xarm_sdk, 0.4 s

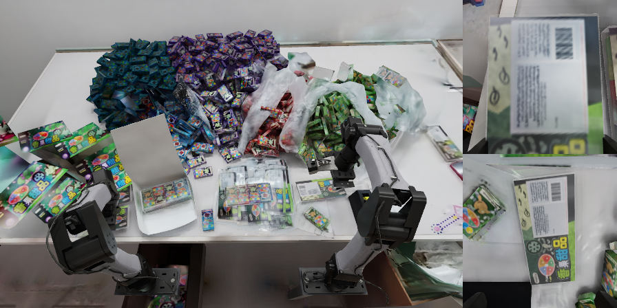R 318 -337 140, -1 8 -100, 100 2 -1, 92. L 202 503 36, -12 47 -88, 98 21 -2, 83. Camera -96 4 917, 56 2 -83, 0 -100 -3
right.set_servo_cartesian([318.3, -336.9, 139.9, -179.5, -4.7, 90.8])
right.set_gripper_position(845)
left.set_servo_cartesian([202.4, 503.4, 36.0, -178.6, -28.9, 101.4])
left.set_gripper_position(770)

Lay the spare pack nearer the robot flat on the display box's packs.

right.set_servo_cartesian([318.3, -336.7, 139.8, -179.5, -4.7, 91.0])
right.set_gripper_position(850)
left.set_servo_cartesian([190.2, 467.5, 120.8, -179.7, -29.7, 82.5])
left.set_gripper_position(741)
